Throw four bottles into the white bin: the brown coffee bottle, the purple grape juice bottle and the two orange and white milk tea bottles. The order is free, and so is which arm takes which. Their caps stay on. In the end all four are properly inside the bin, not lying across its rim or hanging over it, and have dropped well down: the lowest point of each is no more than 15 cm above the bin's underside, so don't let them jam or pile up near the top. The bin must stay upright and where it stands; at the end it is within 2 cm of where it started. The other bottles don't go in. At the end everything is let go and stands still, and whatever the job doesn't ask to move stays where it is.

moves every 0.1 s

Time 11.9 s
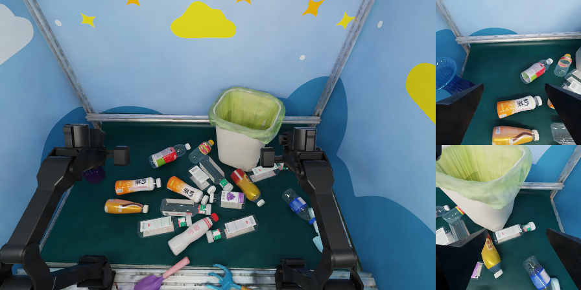C550 R562656375499564577600499502087 L412656376502565576600502495087

R498502500499499499500
R494509500496494496500
R488518500492489492500
R482526499489483489500
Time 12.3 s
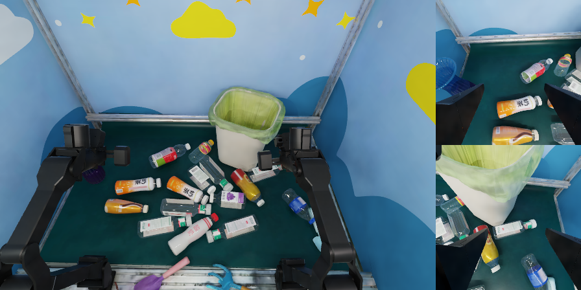C550 R559661375497570571599492512086 L412656376502565576600502495086

R476532497486477486500
R473537494484472484500
R471539490483469484500
R470540486483466485500
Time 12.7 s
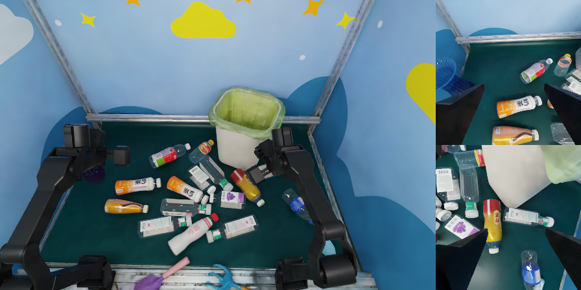C550 R549676372489586550583480552086 L412656376502565576600502495086

R470539483483464485500
R472537480483464487500
R475534478484465489500
R479530478485467491500
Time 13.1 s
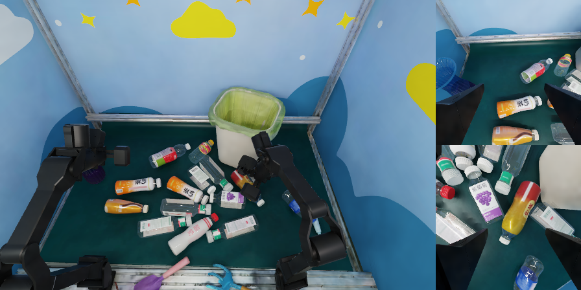C550 R538690364487597521545487588086 L412656376502565576600502495086

R481524480487470493500
R485518482489475495500
R489513486492482497500
R494507491495489498500
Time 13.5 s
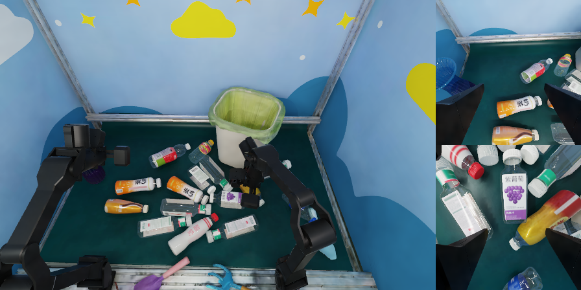C550 R533697358489599503514499599086 L412656376502565576600502495086

R498503496498496499500
hold
hold
hold
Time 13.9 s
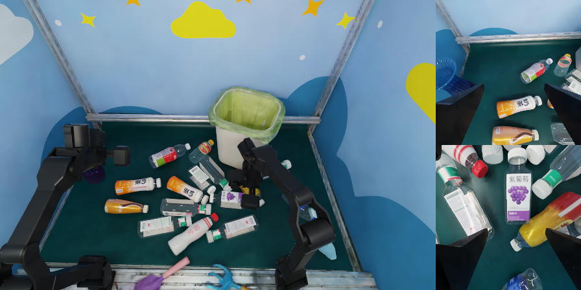C550 R532698357489599502512500599086 L412656376502565576600502495086

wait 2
R498505502500500500491
R497510504500499500491
R496515504
R496515503500499500505
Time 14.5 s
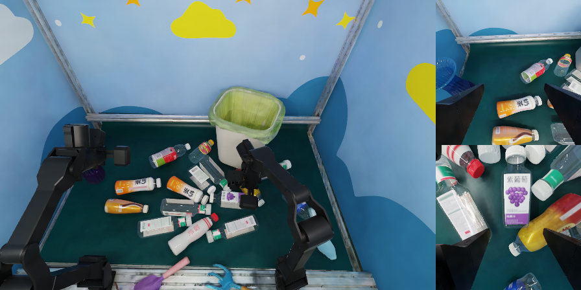C550 R531702358489599502512499599078 L412656376502565576600502495086

R495514503
R496515504
R497512503
R496511501
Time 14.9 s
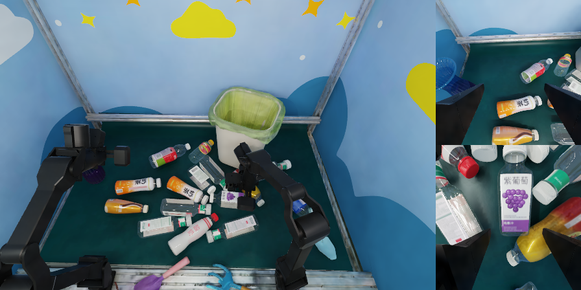C550 R530707360489599502511499599077 L412656376502565576600502495086

R496512501
R496513500
R496511500
R496510501
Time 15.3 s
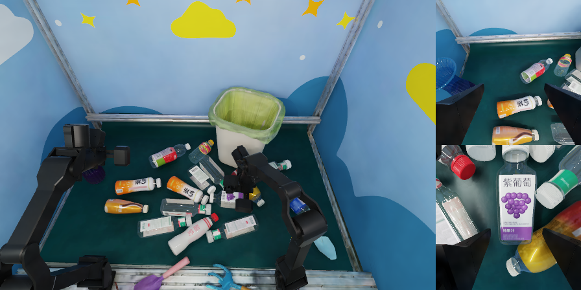C550 R528711360489599502511499599077 L412656376502565576600502495086

R497509500
R497508500
R498505500
R498505500
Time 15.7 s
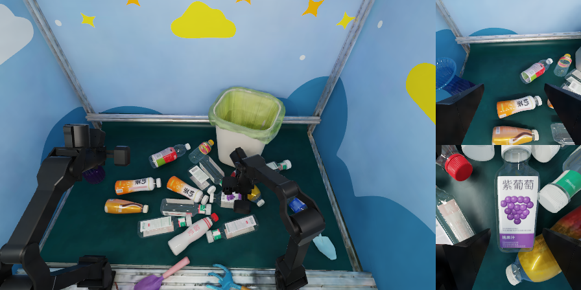C550 R527714360489599502511499599077 L412656376502565576600502495086

R498506500
R498506500
R498505500
R499505499
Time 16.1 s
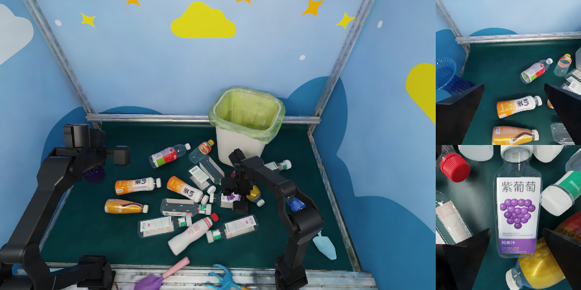C550 R526716360489599502511499599077 L412656376502565576600502495086

R499506499
R498505500
R498505500
R499505500
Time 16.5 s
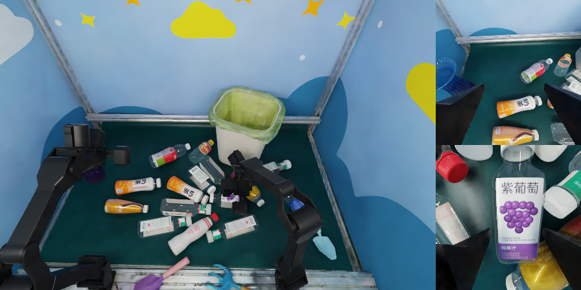C550 R526717360489599502511499599077 L412656376502565576600502495086

R499505500
R498506500
R499505500
R499504500
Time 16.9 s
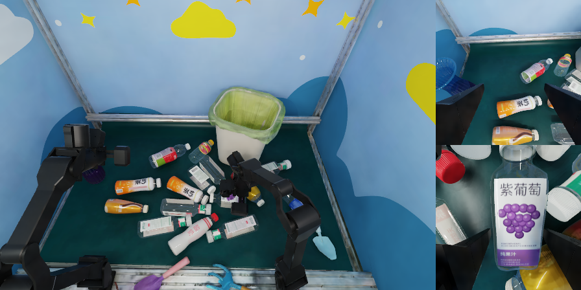C550 R525719360489599502511499599077 L412656376502565576600502495086

R499504500
R499503500
hold
hold
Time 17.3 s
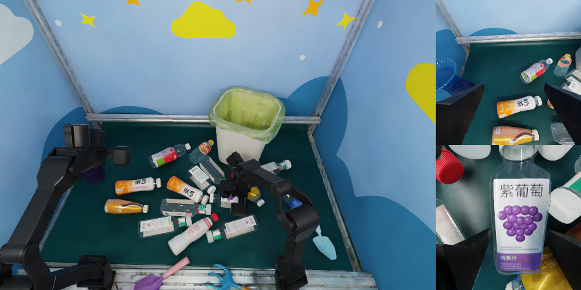C550 R525720360489599502511499599077 L412656376502565576600502495086

hold
hold
R500500500499500500460
R500499500499500500460
R500499500500500500460
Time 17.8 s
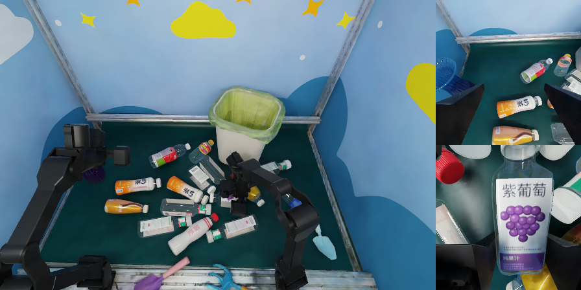C550 R525720360489599501511500599045 L412656376502565576600502495086

R500499500500500501460
R500499500500500500460
R500497500500500500460
R500485501500500500460
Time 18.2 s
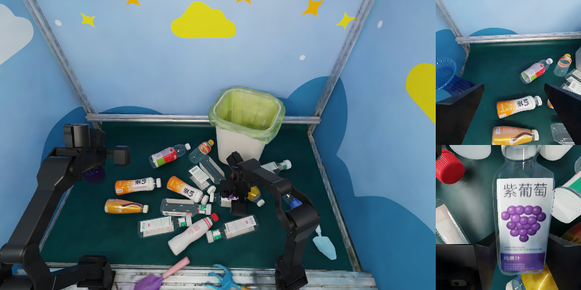C550 R525719360489599501511500599044 L412656376502565576600502495086

R500473501
R499461504505504503490
R499455506509508505490
R498457509512510507490
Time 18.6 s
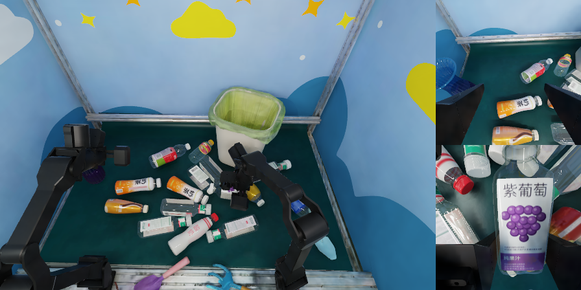C550 R525704362485598510518493598044 L412656376502565576600502495086

R498461510513512507490
R498465510514513508490
R498465511514512509490
R498466512513512510490
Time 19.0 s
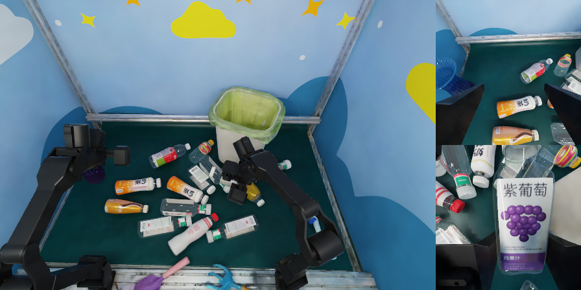C550 R524690366478592532536477591044 L412656376502565576600502495086

R498465513513511511490
R498466514513511511490
R498466514512511512490
R497467514512511512490
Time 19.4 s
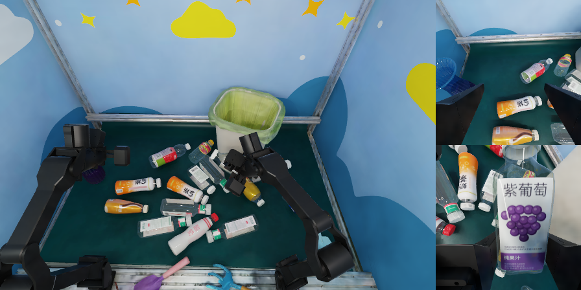C550 R523677372472581551553469579044 L412656376502565576600502495086

R497466515512510513490
R497466515512510513490
R497466515512510514490
R498466515512509514490
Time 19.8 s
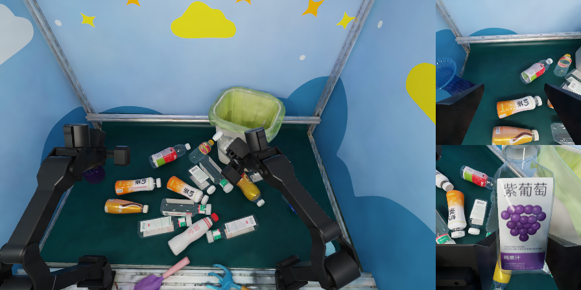C550 R522663378467565568570468564044 L412656376502565576600502495086

R498467515511508514490
R497466515511508515490
R497466515511507516490
R498465515512507516490
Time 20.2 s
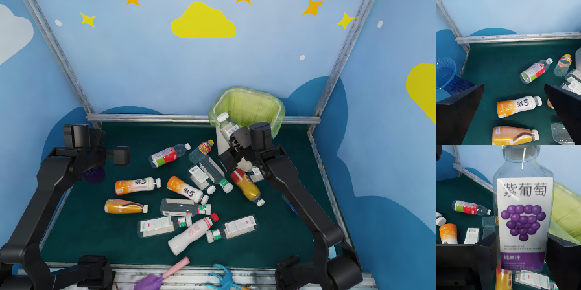C550 R520650385464546581582475551044 L412656376502565576600502495086

R498466515512506516490
R498467515511506516490
R497467515511505517490
R498467515511504517490
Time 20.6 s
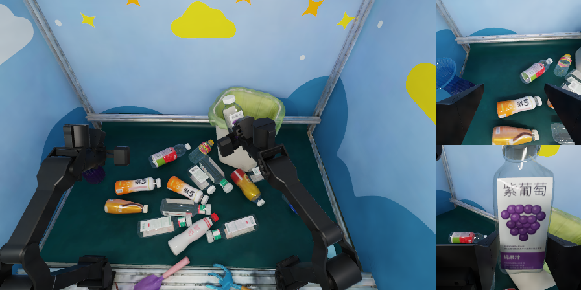C550 R519637391463523590590487541044 L412656376502565576600502495086

R498467515511503517490
R498471513509502515490
R498474511508502513490
R500485507505501507490
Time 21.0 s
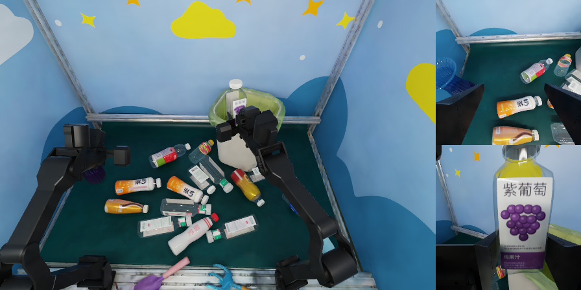C550 R518627396463505593593500537044 L412656376502565576600502495086

R500496503
hold
hold
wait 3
R504500509501502500490
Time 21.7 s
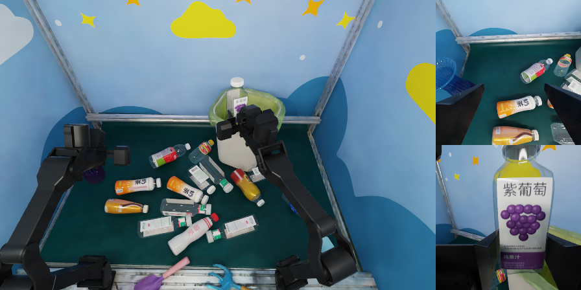C550 R519626397464504593593501536044 L412656376502565576600502495086

R516500532504507501490
R533501557508512503490
R550505572511515504490
R559510571512516503490
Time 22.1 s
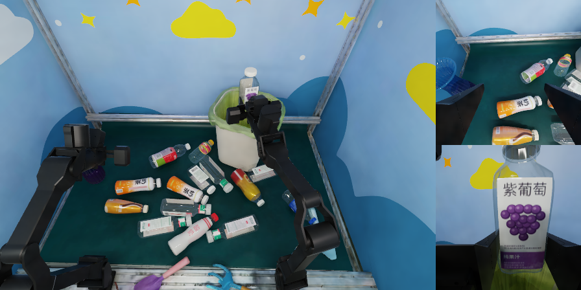C550 R534629420480492598598500521044 L412656376502565576600502495086

R556512557511514502490
R539510535508509501490
R517503514504503500490
R504499503
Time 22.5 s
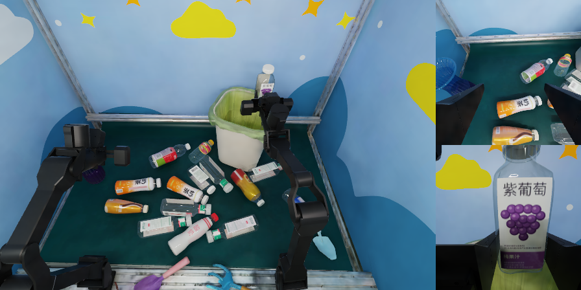C550 R547633433491484598600500510044 L412656376502565576600502495086

R500498499
hold
hold
hold
hold
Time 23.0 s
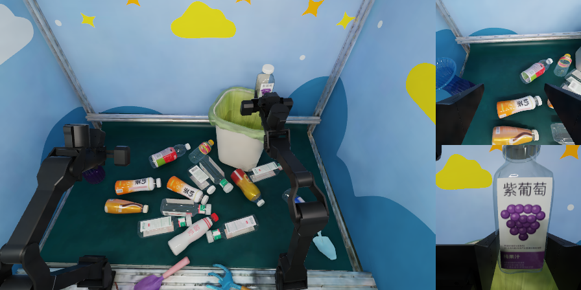C550 R547633432490484598599500510044 L412656376502565576600502495086

R500498500500500500535
R500498500500500500535
R501498500500501500533
R500499501500500500512
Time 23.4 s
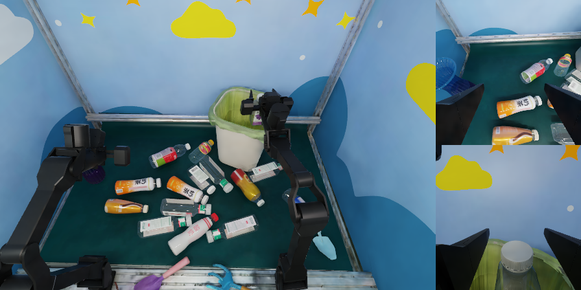C550 R547632432490483598599500510080 L412656376502565576600502495086

R495493493499499500500
R488488485499497500500
R481481473495495499500
R476475465492494497500
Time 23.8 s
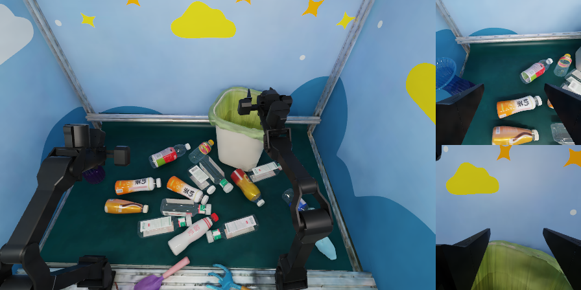C550 R542626425486488598599500514078 L412656376502565576600502495086

R474471461491493496500
R473470461491493496500
R475472462491492496500
R475472462491492496500
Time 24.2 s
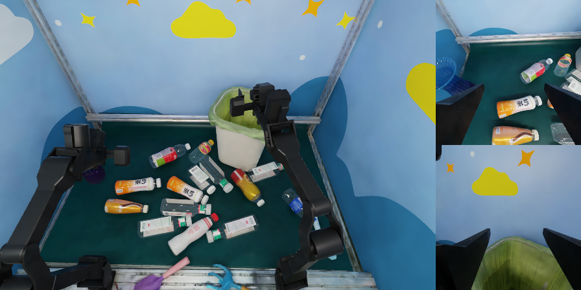C550 R531614410475501597597497525078 L412656376502565576600502495086

R475472462491491496500
R474472461491491496500
R478475466492492496500
R480479471494493496500
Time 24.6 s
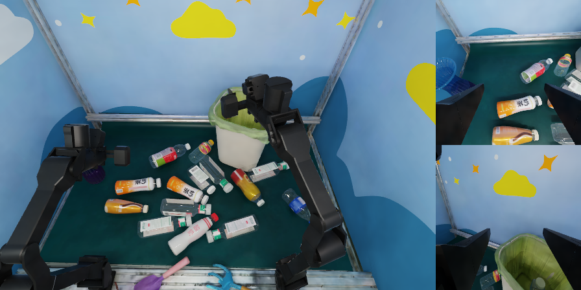C550 R521602395464513592593495537078 L412656376502565576600502495086

R490488483497496498500
R497498495
hold
hold
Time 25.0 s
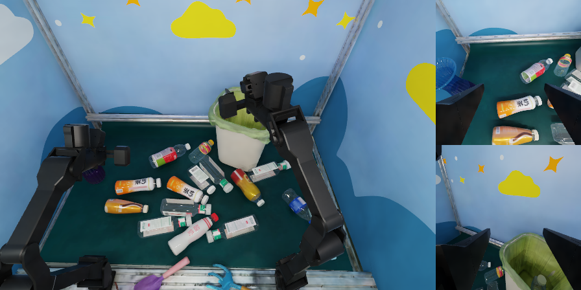C550 R520600393462515591592495539078 L412656376502565576600502495086

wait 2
R494508503497499498500
R478528511492495495500
R457555519486491491500
R437583520480486486500
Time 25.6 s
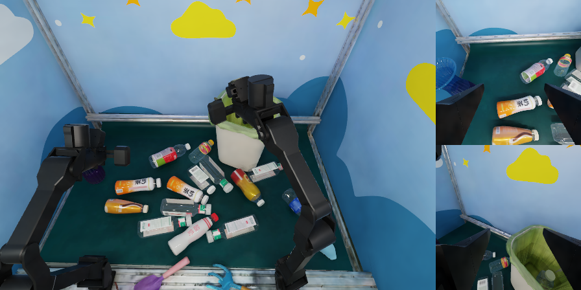C550 R508616397456531585588493548078 L412656376502565576600502495086

R424604513476483482500
R419618500474480480500
R421625484474479479500
R429624470475479478500
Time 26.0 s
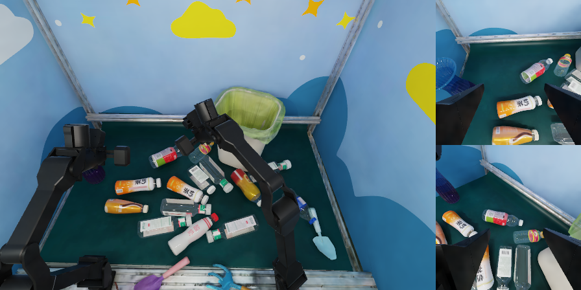C550 R477664395451570553569493572078 L412656376502565576600502495086

R441615460478480479500
R456598457481483482500
R471573462486487486500
R485544476492492491500
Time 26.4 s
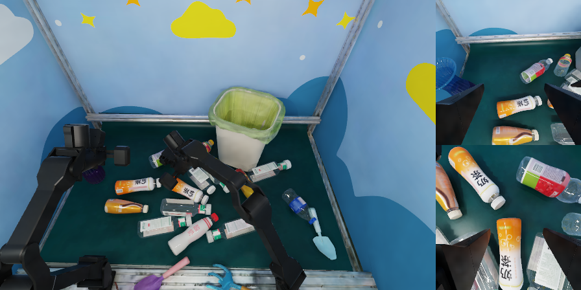C550 R461699379462590523550499586078 L412656376502565576600502495086

R494516491497496497500
R499502499
hold
hold
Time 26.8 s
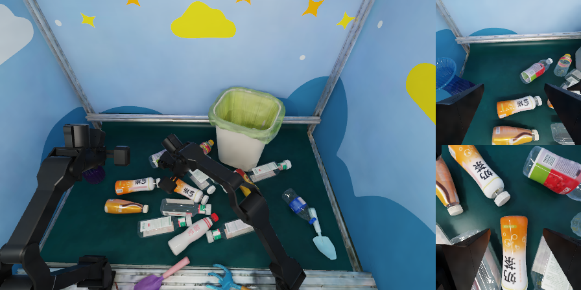C550 R461702378462590521549500587078 L412656376502565576600502495086

hold
hold
R498510501
R497534502
R499555501
